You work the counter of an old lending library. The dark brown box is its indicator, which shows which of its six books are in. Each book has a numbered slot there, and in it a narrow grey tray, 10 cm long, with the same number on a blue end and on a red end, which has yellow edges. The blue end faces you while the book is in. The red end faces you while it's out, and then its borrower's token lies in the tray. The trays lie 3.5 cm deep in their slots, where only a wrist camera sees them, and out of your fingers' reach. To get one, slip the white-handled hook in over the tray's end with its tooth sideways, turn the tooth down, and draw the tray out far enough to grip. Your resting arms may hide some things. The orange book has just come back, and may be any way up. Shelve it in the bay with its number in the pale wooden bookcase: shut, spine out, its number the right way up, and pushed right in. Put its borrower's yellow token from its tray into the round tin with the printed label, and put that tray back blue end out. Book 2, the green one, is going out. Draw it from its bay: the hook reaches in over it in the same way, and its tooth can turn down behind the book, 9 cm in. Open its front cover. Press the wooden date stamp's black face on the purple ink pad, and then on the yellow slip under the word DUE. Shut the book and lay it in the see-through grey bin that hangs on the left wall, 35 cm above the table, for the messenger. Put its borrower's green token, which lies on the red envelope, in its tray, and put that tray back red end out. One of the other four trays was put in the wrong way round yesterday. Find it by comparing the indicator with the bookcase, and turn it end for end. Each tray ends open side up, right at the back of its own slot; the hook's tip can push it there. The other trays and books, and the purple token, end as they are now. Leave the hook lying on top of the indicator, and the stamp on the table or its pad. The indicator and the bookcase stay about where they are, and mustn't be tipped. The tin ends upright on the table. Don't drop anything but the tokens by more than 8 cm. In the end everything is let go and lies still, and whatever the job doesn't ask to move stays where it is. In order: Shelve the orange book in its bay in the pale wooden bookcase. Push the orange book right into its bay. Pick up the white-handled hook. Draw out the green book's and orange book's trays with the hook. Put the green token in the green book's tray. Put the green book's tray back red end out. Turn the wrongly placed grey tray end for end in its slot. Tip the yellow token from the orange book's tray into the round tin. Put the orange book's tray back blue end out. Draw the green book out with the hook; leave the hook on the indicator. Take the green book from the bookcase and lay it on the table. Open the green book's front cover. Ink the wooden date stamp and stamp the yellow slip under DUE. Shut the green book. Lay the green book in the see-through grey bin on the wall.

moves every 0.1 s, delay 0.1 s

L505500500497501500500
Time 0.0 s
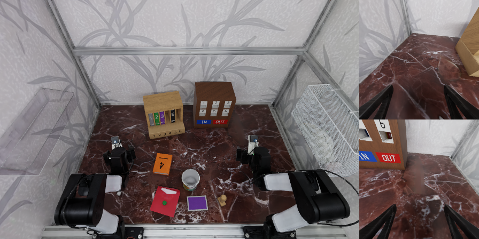C549 R585702380507544589599490497094 L422700377466542584594506535094

L509499499495502499500
L519497498489504498500
L529490499485506497500
L536489498481507496500
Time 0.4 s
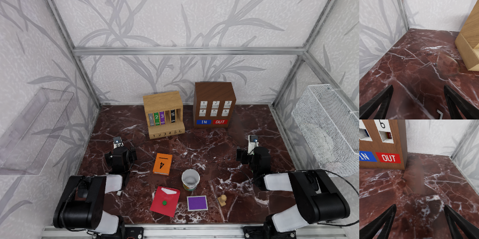C549 R585702380507544589599490497094 L427700377470549582595508530094

L537496493476507496500
L537505486471507496500
L537509481469507496500
L537508480468507496500
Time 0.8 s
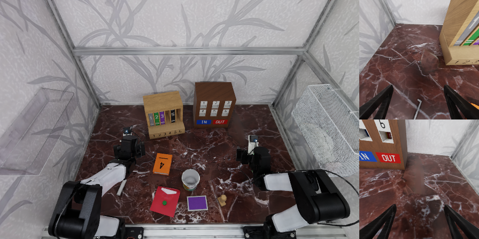C549 R585702380507544589599490497094 L440695379480565574598509519094

L538510479467507497500
L537511478467507497500
L537510476467508497500
L536507475468508497500
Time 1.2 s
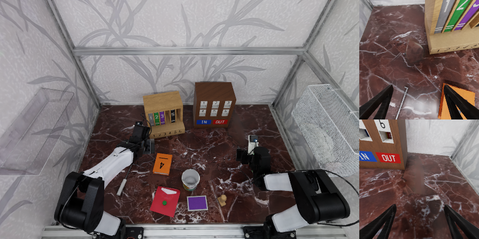C549 R585702380507544589599490497094 L453694378489583555599509507094

L537505476468508497500
L537503475468508497500
L537502475468508497500
L535503473468507497500
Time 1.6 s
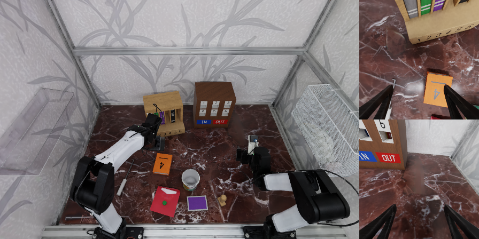C549 R585702380507544589599490497094 L466694377497594533600505495094

L532503473469507498500
L520504474476505499500
L512511476480503500500
L508515478483502501500
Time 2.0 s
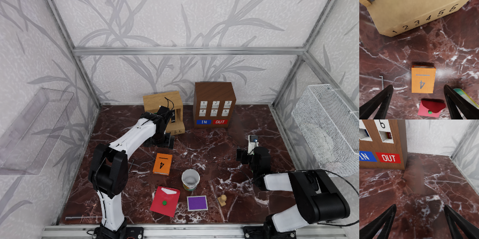C549 R585702380507544589599490497094 L475694374502599513599500488094

L507514484487502501500
L505514489490501501500
L502512491493501501500
L501511493495500501500
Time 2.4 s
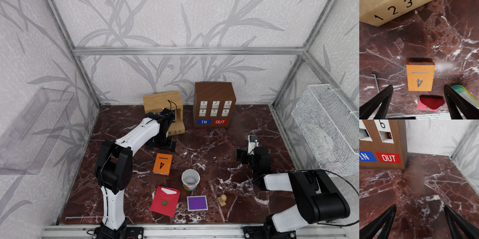C549 R585702380507544589599490497094 L477699372501600504599499487094

L500512494495500501500
L500513494495500501500
L499513493495500502500
L499514492495500502500
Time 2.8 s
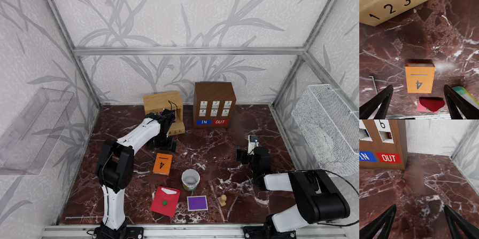C549 R585702380507544589599490497094 L478701373501600504599499487094

L498514492495500502500
L498512492495500502500
L499509493496500502500
L499507492496500502500
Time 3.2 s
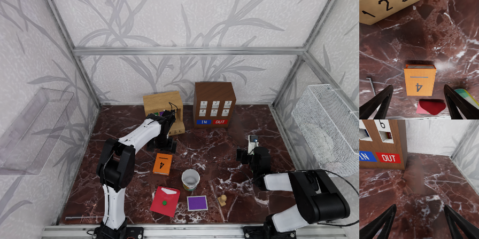C549 R585702380507544589599490497094 L478703373501600504599499487094

L498506492496500501500
L498506491495500501500
L498506491495500501500
L498505492496500502500
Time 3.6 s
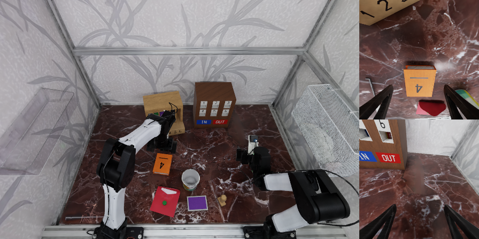C549 R585702380507544589599490497094 L478703373501600504599499487094

L498505492496500502500
L498505492496500502500
L498505491495500502500
L498505491495500501500
L498505491496500501500
L498504492496500502500
L498504492496500502500
L499503493497500501500
L499503493496500501500
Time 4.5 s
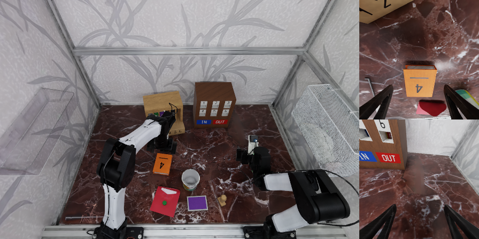C549 R585702380507544589599490497094 L477704372501600503599499487094

L499503493496500501500
L499503493497500501500
L498503494497500501500
L499503494497500501500
L499502494497500501500
L499502494497500501500
L499502494497500501500
L499502494497500501500
L499502494497500501500
L498502494497500501500
L499502495497500501500
L499502496
L499502497
L500501498
